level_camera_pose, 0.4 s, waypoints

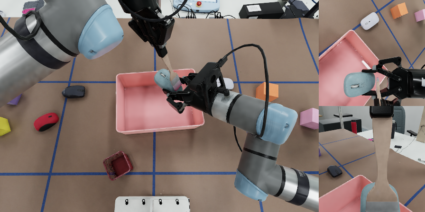R 44 474 246, -65 52 55, 65 -1 76, 56. L 9 337 271, 38 88 -29, 68 -48 -56, 6. Camera 684, 1 94 34, 100 -1 0
R511619311435552555565499576056 L502584318538588471568452444006

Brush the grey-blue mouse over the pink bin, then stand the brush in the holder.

R511619311435552556565499576016 L503591317538588471568452444000
